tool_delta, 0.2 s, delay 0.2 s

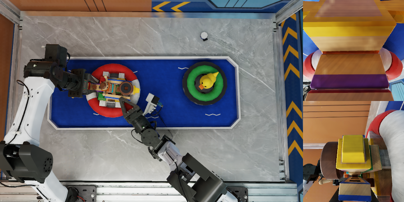R -103 773 75, -61 2 79, 0 100 -3, 31. L -221 788 130, 50 87 -4, 10 -1 100, 31. Camera 860, 1 100 10, 100 -1 0

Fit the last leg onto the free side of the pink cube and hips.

R534497505503511499469 L499476503511500497469
